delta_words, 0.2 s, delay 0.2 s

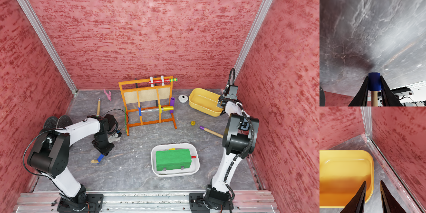R 420 769 646, 35 72 60, 87 0 -50, 29. L -300 846 361, -12 98 -16, 79 -1 -62, 24. Camera 883, 0 77 63, 100 0 0

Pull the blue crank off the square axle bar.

R tipaway 0 close 1 L right 2 down 1 away 2 tipaway 0 close 13
